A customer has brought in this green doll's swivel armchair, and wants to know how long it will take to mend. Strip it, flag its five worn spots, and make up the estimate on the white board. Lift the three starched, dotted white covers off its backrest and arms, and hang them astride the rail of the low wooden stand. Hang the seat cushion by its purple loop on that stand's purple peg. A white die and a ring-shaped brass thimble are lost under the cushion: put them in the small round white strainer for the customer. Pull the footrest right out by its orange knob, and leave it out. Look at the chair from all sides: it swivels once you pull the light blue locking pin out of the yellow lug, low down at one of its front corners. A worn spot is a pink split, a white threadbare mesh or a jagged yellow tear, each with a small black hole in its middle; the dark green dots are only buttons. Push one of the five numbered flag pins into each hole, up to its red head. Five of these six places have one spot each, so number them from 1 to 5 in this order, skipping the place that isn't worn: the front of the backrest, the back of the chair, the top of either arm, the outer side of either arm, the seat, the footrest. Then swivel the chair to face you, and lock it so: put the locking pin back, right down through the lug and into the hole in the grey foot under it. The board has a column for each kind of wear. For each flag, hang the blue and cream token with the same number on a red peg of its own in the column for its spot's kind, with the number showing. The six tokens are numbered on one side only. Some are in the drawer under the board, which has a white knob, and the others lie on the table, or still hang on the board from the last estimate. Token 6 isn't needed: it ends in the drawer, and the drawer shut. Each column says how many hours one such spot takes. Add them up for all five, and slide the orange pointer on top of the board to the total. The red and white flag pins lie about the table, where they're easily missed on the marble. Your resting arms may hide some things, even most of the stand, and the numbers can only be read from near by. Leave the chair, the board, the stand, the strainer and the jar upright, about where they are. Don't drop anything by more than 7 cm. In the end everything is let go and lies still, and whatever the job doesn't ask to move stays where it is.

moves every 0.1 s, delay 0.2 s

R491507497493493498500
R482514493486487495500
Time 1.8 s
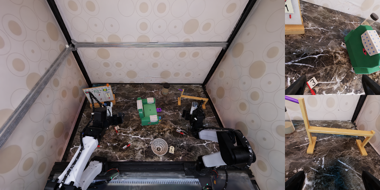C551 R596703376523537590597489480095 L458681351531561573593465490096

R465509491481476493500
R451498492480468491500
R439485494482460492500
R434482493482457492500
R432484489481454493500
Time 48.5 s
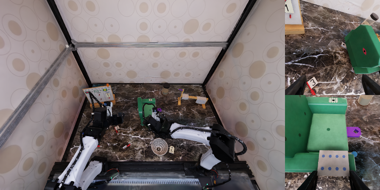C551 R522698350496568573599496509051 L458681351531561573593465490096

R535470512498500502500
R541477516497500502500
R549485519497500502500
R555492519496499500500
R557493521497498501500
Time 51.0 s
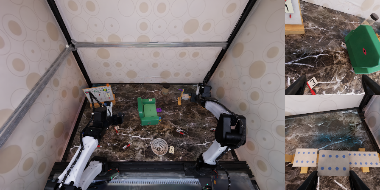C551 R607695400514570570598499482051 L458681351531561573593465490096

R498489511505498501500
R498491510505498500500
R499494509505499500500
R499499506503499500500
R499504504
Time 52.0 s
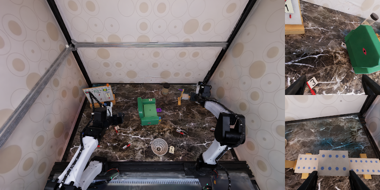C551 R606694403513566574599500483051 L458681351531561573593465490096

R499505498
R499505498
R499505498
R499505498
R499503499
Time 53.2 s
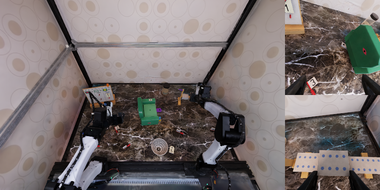C551 R606696402512567574599500484051 L458681351531561573593465490096

R501510501
R501510501
R501510501
R501508501
R501507502
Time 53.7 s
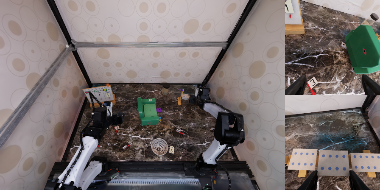C551 R606701401512568573599500484051 L458681351531561573593465490096

R501507502
R501506502
R501503501
hold
hold
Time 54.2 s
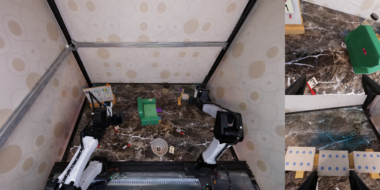C551 R606704402512567573599500484051 L458681351531561573593465490096

hold
hold
hold
R501501500500501500514
R500501500500500500508
hold
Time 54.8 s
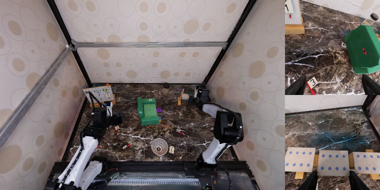C551 R606704402512567573599500484055 L458681351531561573593465490096

hold
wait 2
R498499493497499500500
R496497486495498500500
R488488475492492499500
R479477467491485498500
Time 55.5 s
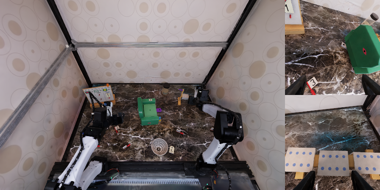C551 R606704401512568573599500484060 L458681351531561573593465490096

R465474468490472497500
R454479473489460496500
R446492476488454496500
R441496478488450497500
R438497478490449499500
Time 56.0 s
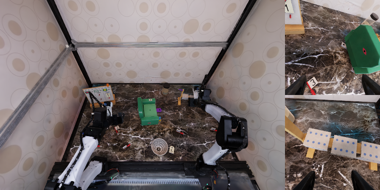C551 R598699393496576565599495512060 L458681351531561573593465490096

R439497478491448501500
R438500476493448504500
R438500473494448506500
R436498472497449509500
R435495472499449511500
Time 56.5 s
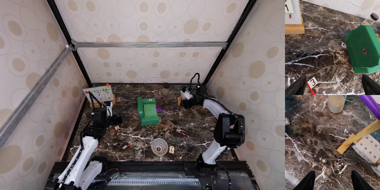C551 R580700389463581546576498565060 L458681351531561573593465490096

R435494472501450514500
R435493472503451517500
R436492472504454520500
R438491472504458522500
R445491475504465521500
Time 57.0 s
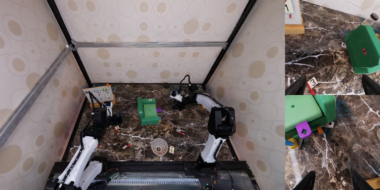C551 R558702385434574517528502596060 L458681351531561573593465490096

R452491478503471519500
R466491483501481514500
R476491487499488510500
R485490489497493507500
R489490490496495506500
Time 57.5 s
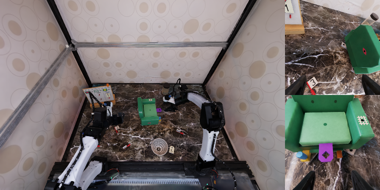C551 R543704382421561499496497600060 L458681351531561573593465490096

R491490490496496505500
R492491489495497504500
R492491489495497504500
R492491489495497504500
R493493490495497504500
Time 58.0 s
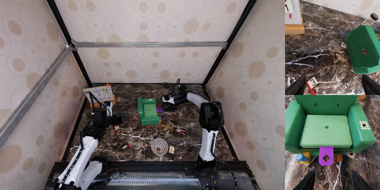C551 R542703382420560498494496600060 L458681351531561573593465490096

R495496492496498502500
R498499495497499501500
R500500497
hold
hold
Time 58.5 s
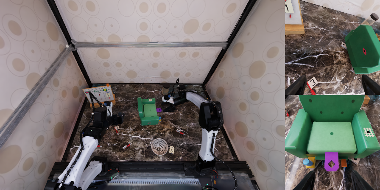C551 R540701379418557493491500600060 L458681351531561573593465490096

hold
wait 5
R501500501500501500490
R500500502500501500490
R496506501500500500494
R492510500
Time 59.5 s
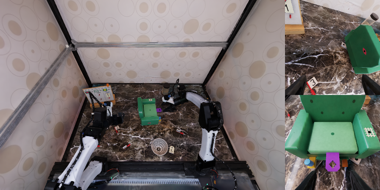C551 R540701379418557493491500600050 L458681351531561573593465490096

R491511499
R490512497
R491513496
R492514496
R493514496
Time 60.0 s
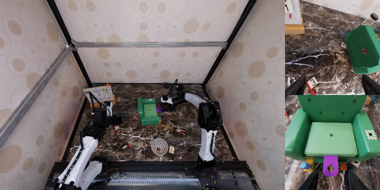C551 R538703380418557493490498600050 L458681351531561573593465490096

R493513497
R493512497
R493512497
R495511496
R497510496
